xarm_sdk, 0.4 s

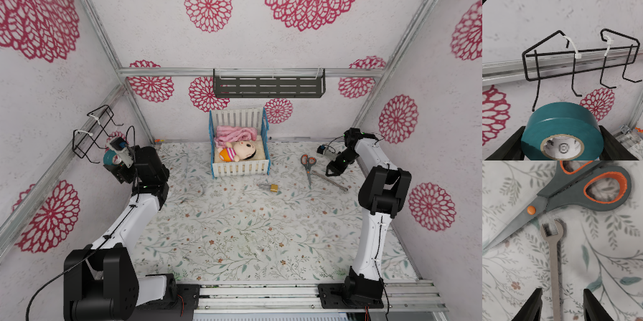R 491 -368 53, 14 19 -97, 76 -65 -2, 42. L 354 474 320, 39 92 0, 92 -39 -2, 71. Camera -57 52 804, 64 1 -77, 0 -100 -1
right.set_servo_cartesian([490.8, -367.8, 52.9, -178.7, -13.6, 48.9])
right.set_gripper_position(393)
left.set_servo_cartesian([354.4, 473.9, 319.8, -104.0, -88.9, -8.9])
left.set_gripper_position(656)

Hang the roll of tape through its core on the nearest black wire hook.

right.set_servo_cartesian([490.3, -366.5, 51.4, -179.7, -14.5, 49.7])
right.set_gripper_position(386)
left.set_servo_cartesian([342.9, 484.8, 324.9, -104.6, -88.9, -6.0])
left.set_gripper_position(275)
